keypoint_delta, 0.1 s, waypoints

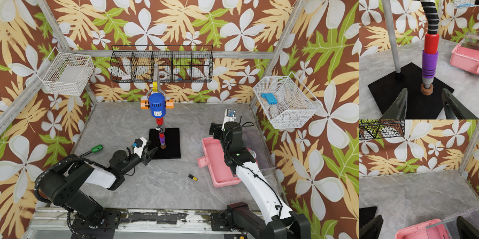R 208 622 490, 6 34 94, 99 5 -9, 94. L -136 740 438, 69 9 72, 72 -1 -69, 49. Camera 871, 0 77 64, 100 0 0

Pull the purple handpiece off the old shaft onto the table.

R500500500 L524496517499496500506499495
